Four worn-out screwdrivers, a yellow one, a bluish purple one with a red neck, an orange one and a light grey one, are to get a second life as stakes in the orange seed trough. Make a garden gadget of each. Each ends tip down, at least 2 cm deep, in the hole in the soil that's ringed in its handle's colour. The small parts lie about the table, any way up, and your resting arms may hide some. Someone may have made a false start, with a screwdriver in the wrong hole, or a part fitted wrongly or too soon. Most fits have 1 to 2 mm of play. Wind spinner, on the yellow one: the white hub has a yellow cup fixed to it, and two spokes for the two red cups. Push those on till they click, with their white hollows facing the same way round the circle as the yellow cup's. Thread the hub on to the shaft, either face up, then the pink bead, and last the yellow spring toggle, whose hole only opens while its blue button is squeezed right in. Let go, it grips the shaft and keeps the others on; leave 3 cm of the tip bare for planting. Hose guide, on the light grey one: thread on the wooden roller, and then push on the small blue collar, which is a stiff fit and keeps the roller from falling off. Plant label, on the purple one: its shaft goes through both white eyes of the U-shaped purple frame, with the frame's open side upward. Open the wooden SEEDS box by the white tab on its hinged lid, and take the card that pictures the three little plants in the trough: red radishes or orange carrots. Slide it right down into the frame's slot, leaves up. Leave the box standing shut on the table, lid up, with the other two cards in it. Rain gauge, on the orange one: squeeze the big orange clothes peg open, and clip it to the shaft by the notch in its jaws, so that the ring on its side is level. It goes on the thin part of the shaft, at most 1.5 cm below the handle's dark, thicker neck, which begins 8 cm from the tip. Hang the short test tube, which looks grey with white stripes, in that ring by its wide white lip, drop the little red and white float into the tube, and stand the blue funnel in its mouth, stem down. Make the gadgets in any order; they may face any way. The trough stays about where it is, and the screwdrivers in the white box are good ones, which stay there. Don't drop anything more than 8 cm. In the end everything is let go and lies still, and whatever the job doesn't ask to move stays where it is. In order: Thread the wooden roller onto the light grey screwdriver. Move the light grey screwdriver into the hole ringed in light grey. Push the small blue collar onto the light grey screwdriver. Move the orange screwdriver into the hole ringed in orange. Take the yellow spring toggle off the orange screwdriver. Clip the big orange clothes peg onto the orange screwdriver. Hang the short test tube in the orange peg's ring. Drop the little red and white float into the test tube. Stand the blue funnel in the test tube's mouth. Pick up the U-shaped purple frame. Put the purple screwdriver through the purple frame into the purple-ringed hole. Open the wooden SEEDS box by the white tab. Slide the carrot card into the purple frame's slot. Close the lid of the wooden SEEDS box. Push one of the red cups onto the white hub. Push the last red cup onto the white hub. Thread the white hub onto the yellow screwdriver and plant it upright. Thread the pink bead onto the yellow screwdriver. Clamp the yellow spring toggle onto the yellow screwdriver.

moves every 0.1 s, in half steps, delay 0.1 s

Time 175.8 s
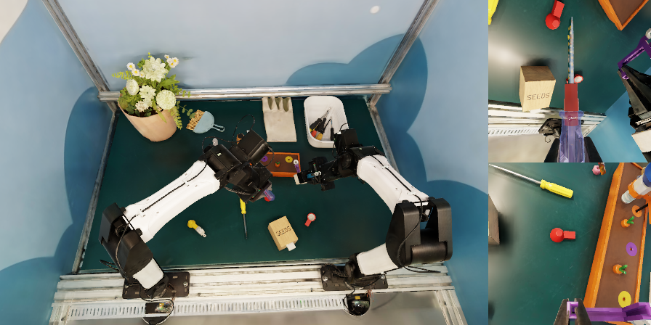C561 R547707345431572507472465590007 L519684329552585505564457563018

R350558445518436546494 L462516468474484508490
R357556452518442543494 L477522471481492509490
R371550461516452539494 L485520478485496508490
R381546468516460536494 L488520481489498506490
R412522469513470531494 L489518482489500506490
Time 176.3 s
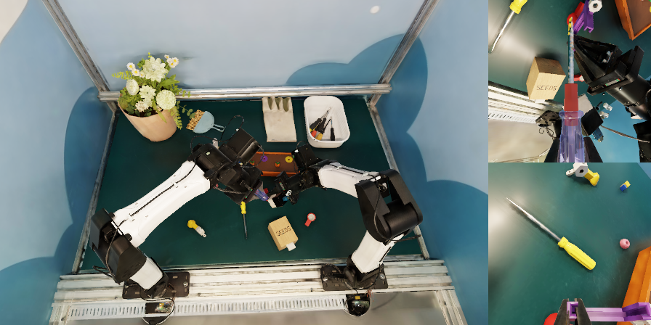C561 R520721336420558483449450570007 L514683327551586502558464573018

R440500467510478525494 L489518482492500506490
R474470463502488518494 L489516485492500506490
R495458455496492513494 L491512489495500506490
R508456453492496509494 L495504493
R508450456493496507494 L500502497
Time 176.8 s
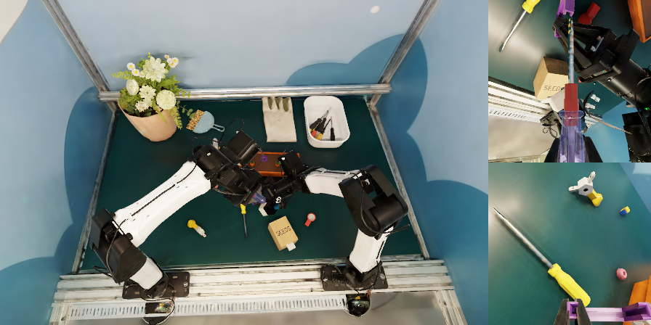C561 R511723333417552479447440560007 L513685325549587499558468575018

R507464460490496508494
R505482462487496505494
R504494463485496502494
R503494467486496504494
R501492469486496504494
